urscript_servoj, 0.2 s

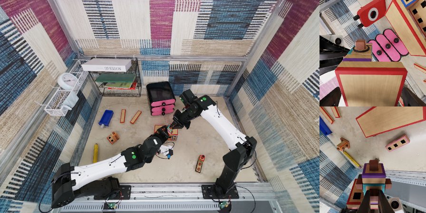R joints 31 103 110 -79 -33 65, 283 -31 248, -8 59 -80, -50 -72 -48, 13. L joints -63 67 47 -5 -40 106, 257 37 241, 88 -34 -34, -8 59 -81, 84. Camera -105 47 911, 63 -1 -78, -1 -100 1
servoj([0.5471, 1.8009, 1.9150, -1.3825, -0.5785, 1.1278]) # right
rq_move(218) # right
servoj([-1.1040, 1.1655, 0.8231, -0.0824, -0.7005, 1.8470]) # left
rq_move(13) # left

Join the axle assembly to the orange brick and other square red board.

rq_move(255) # right
servoj([-1.1225, 1.1768, 0.8217, -0.0789, -0.7032, 1.8620]) # left
rq_move(12) # left
